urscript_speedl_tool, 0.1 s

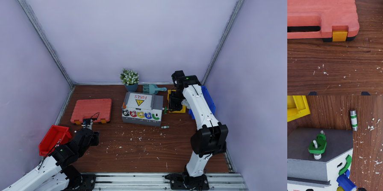R 155 653 459, -14 98 16, -15 13 -98, 46. L -297 750 343, 2 64 77, 100 -3 0, 45. Camera 877, -1 77 64, 100 1 0

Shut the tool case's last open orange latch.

speedl(in_tool([0.000, 0.000, 0.000, 0.00, 0.00, 0.00]), a=5) # right
rq_move(125) # right
speedl(in_tool([0.000, 0.000, 0.000, 0.00, 0.04, -0.01]), a=5) # left
rq_move(126) # left
